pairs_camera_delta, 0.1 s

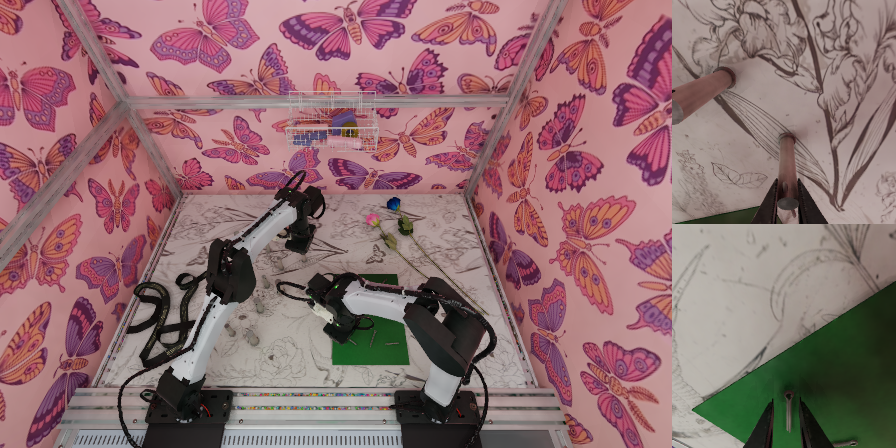R 21 307 854, 1 64 77, 60 -62 51, 18. L -106 88 989, 1 61 79, 30 -76 58, 13. Camera 882, -1 -63 -78

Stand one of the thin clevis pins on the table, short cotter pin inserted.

R: grip=+1 | L: position x=+0 y=-2 z=-2 rotation rx=+0.5 ry=+0.1 rz=+0.0 grip=-13
